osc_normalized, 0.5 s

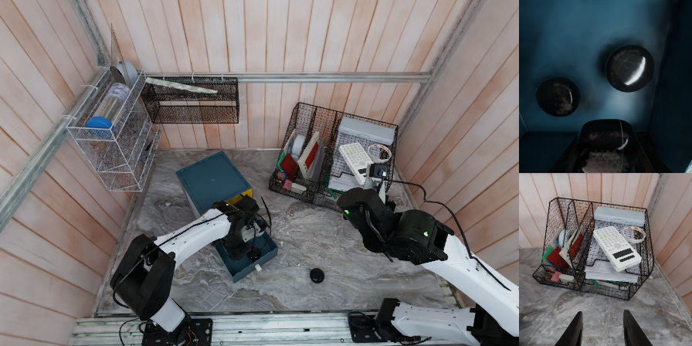R 256 -207 346, 87 -22 -43, -23 -97 2, 38. L 219 139 67, 1 -1 -100, -84 -54 -1, 47. Camera -111 66 888, 63 -1 -78, -2 -100 0

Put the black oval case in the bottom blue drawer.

[0.066, -0.150, -0.004, -0.006, 0.026, -0.114, 0.21, -0.043, 0.045, -0.164, 0.036, 0.045, 0.005, 0.13]
